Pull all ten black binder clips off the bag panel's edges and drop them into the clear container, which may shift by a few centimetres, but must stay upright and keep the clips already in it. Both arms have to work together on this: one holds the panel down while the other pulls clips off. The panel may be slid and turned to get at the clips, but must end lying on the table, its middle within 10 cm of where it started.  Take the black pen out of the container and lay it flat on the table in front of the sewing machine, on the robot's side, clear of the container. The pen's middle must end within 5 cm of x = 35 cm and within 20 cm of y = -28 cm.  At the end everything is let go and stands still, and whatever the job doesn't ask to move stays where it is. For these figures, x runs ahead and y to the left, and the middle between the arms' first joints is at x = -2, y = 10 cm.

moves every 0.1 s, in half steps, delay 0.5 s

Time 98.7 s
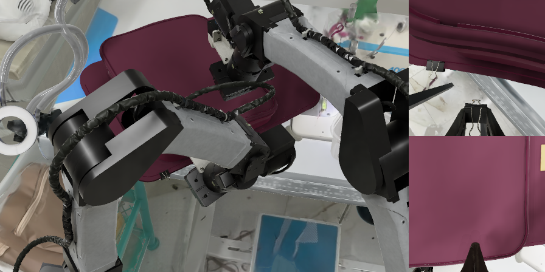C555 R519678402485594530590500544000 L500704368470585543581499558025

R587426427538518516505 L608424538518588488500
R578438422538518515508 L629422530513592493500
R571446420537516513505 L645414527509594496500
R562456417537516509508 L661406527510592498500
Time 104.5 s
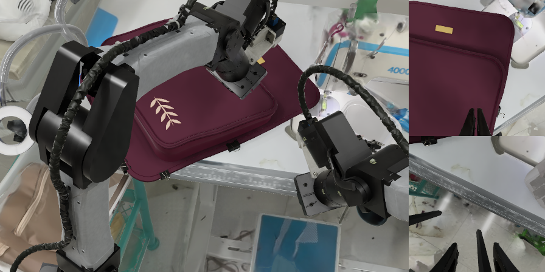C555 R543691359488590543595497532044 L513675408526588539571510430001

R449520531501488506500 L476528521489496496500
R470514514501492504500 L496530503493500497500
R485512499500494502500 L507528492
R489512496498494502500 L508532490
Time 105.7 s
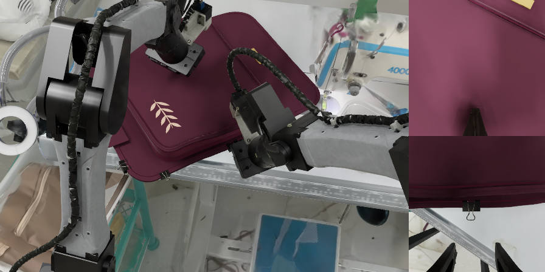C555 R521698379479586545590500543046 L492690426522591534582501443000

R505506495 L502524479492502502500
R504504497 L502524479490502502500
L502524479490502502500
L502524479490502502500
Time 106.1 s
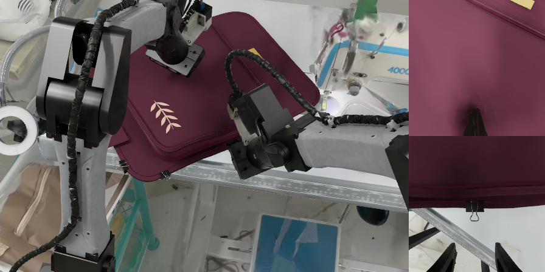C555 R520699379478586545590500544046 L492690426523591534582501443000

L504524479490502502500
L504524479490502502500
L504524479490502502500
L502524479490502502500
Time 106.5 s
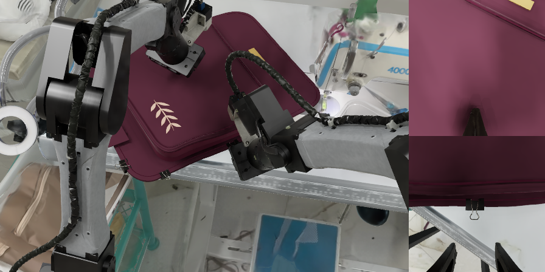C555 R521699378478587545590500544046 L492690426523591534582501442000

L502524479490502502500
R496506511 L504524479490502502500
R491512524 L504524479490502502500
R482516541 L504524479490502502500
R473510557 L502522479490502502500
R472500559507500505500 L502524479490502502500
R476498558507502505500 L502524479490502502500
R484504542505502503500 L504524479490502502500
R490512531 L504524479490502502500
R497514517 L504524479490502502500
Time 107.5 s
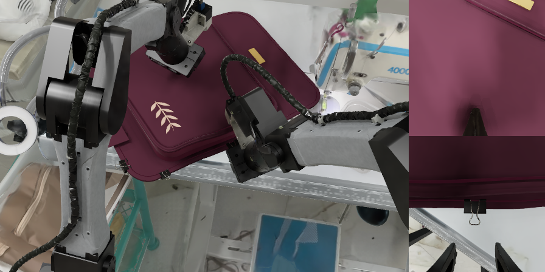C555 R519705381480589542590499544046 L492690426523591534582501442000

R502516510 L504524479490502502500
R504516507500500498495 L501524477490502502500
R503516505500500498495 L501524477490502502500
R506516507500500498490 L499524478490502502500
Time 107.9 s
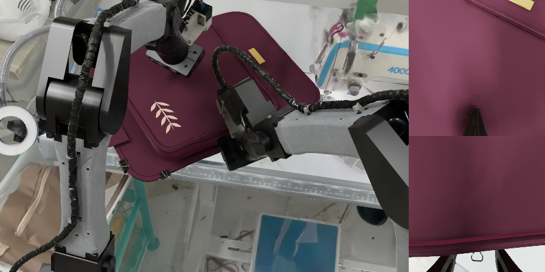C555 R515705387478587545590500544046 L492690426523591534582501442000

R507516505500502498490 L499522476488502502500
R507516505500502498490 L497522476488502502500
R507516503498502498490 L497522474488500502500
R506516499497502496490 L497522474486500503500
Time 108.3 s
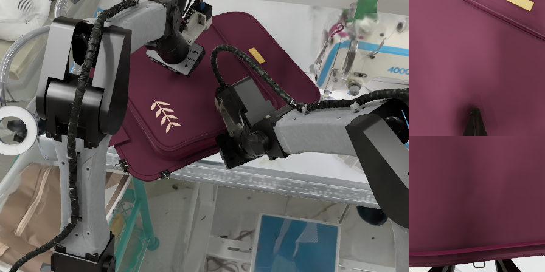C555 R515705388477586545590500544042 L493690427523591535582501442000

R505516493495500497490 L497522474488500502500
R505516493495500497490 L499520476488500502500
R505516493495500497495 L499520476488500502500
R505516493495500497495 L499520474486500503500
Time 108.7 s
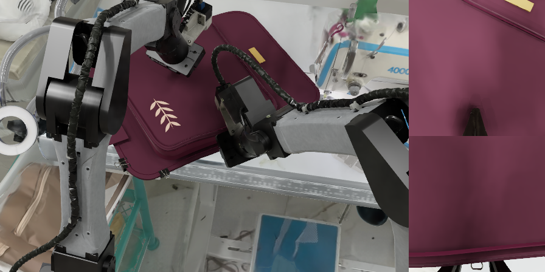C555 R515705389477585547590500544027 L493690427523590536582502442000

R505516493495500497495 L499520474486500503500
R505516493495500497505 L499520476488500502500
R507512486495500497500 L499518476488500502500
R510508481495500497500 L499518476488500502500
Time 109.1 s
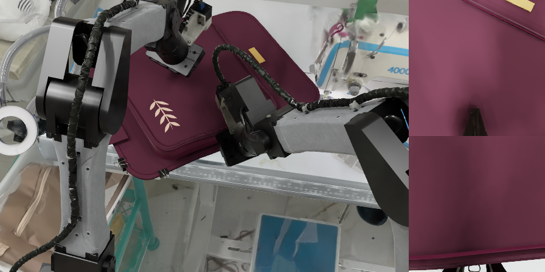C555 R515705390477585547590500544024 L492690427523590536582502442000

R515508472495500497500 L499520476488500502500
R518506461495500497500 L499520476488500502500
R526504450493500495500 L497520476488500502500
R532502438491500494500 L497520474486500503500
R537498433488502492500 L497520474486500503500
R536498429486500493500 L495520477489500504500
R551474440492500493500 L495520478489500504500
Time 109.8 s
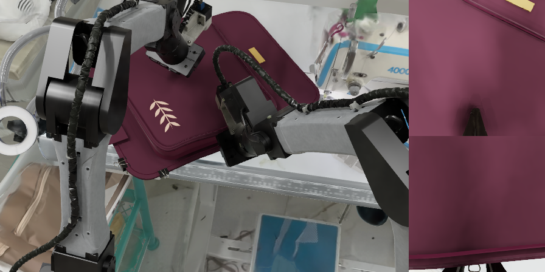C555 R515705390476584548590500544025 L492690427523590536582502442000

R569452449497498495500 L495518478489500504500
R597418457502494498500 L495520477489500504500
R612384476511492504500 L495520477489500504500
R621358491518488508500 L495520478489500504500
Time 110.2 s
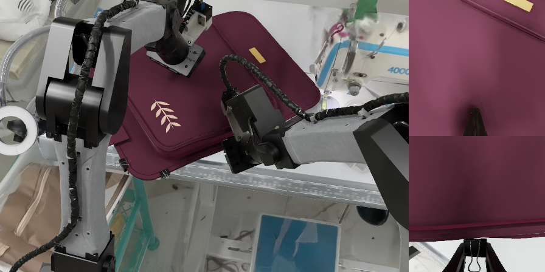C555 R518705385476584548590500544025 L493690427524590536581501442000

R622358489518482508500 L495520477489500504500
R626378486513476505500 L495520477489500504500
R625400480509470504500 L495520477489500504500
R613424484505468503500 L495520477489500504500
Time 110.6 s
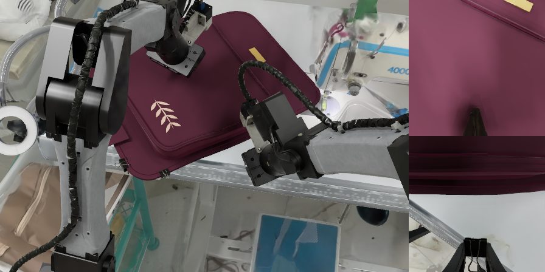C555 R533699378480586546590498543025 L493690427524590536581501442000

R599430493507464505500 L495520477487500505500
R572456503505462505500 L495520475487500505500
R555484509503464504500 L495520477489500504500
R525520513496466503500 L495518478489500504500
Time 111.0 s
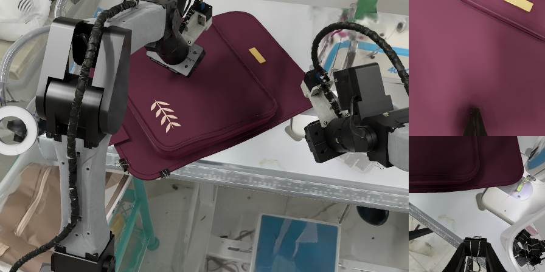C555 R558681380478582553590497543025 L493690427524590536581501442000

R508534517495470503500 L495518478489500504500
R493508516500478502500 L495520477489500504500
R488482513509484502500 L495518478489500504500
R489460508513490503500 L495518478489500504500
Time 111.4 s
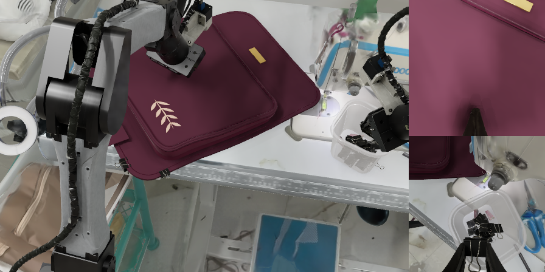C555 R577677382473582551587498550025 L493690427524590536581501442000

R490456510513494503500 L495518478489500504500
R490456510513496503500 L495518478489500504500
R489456508513496503500 L495518478489500504500
R491462506511496504500 L495518478489500504500
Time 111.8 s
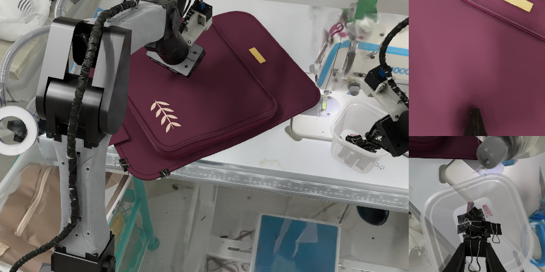C555 R579687383469586541581502558025 L493690427524590536581501442000

R493468504509498504500 L495518478489500504500
R496482501 L495518478489500504500
R498496498 L495518478489500504500
R499504496 L495518478489500504500
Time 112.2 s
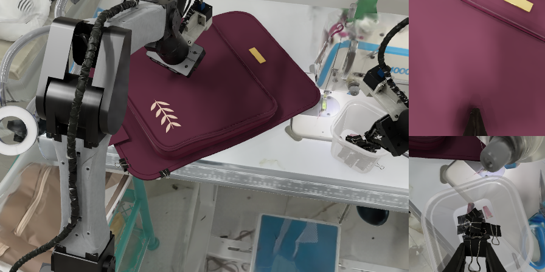C555 R579685384468585542580501560025 L493690427524590536581501442000

R502504498 L495518478489500504500
R502504498 L495518478489500504500
R502504498 L495518478489500504500
R502504498 L495518478489500504500
